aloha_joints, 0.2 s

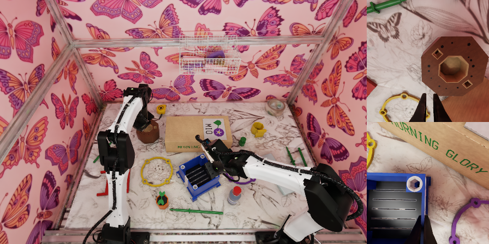R joints 45 91 57 -27 8 14, 280 -48 82, 43 25 -87, 49 -87 0, 3. L joints -7 131 127 -81 -9 -56, 461 269 118, 10 13 -99, 76 -65 -1, 10. Camera -128 62 880, 64 1 -77, 0 -100 -1
[-0.124, 2.285, 2.222, -1.422, -0.153, -0.981, 0.10, 0.791, 1.585, 0.992, -0.471, 0.140, 0.247, 0.04]

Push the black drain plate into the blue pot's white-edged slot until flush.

[-0.122, 2.285, 2.221, -1.416, -0.150, -0.982, 0.14, 0.791, 1.585, 0.992, -0.471, 0.141, 0.247, 0.00]
